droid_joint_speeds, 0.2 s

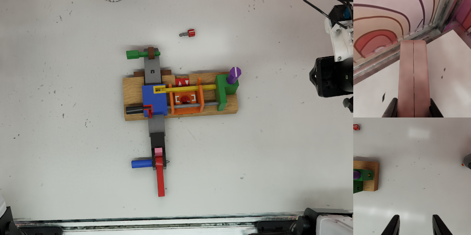R joints -4 74 71 -63 -5 -11, 291 -313 201, 41 5 -91, 13 -99 0, 40. L joints 7 150 133 -41 -34 -43, 595 473 55, 36 61 -71, 87 -50 1, 31. Camera 0 0 854, 31 -5 -95, -3 -100 4

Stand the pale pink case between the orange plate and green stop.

[0.00, 0.00, 0.00, 0.00, 0.00, 0.00, 0.56, -0.14, -0.15, -0.14, 0.00, -0.01, 0.01, 1.00]
